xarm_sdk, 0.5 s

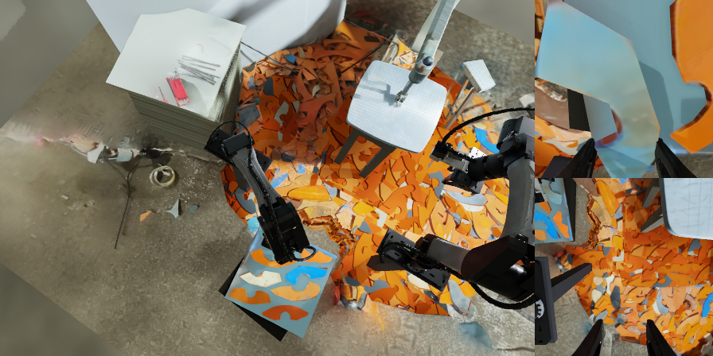R 206 -244 574, 1 24 -97, 100 3 1, 38. L -134 86 122, 4 2 -100, -99 -12 -4, 54. Camera -266 35 1420, 24 15 -96, 53 -85 0
right.set_servo_cartesian([206.4, -243.9, 573.5, 179.2, -14.2, 92.0])
right.set_gripper_position(350)
left.set_servo_cartesian([-134.3, 85.7, 122.3, -177.5, 0.9, -83.1])
left.set_gripper_position(489)

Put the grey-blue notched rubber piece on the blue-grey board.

right.set_servo_cartesian([200.9, -240.3, 575.3, 180.2, -16.1, 91.2])
right.set_gripper_position(361)
left.set_servo_cartesian([-149.3, 77.5, 114.7, -180.0, 0.5, -83.9])
left.set_gripper_position(117)
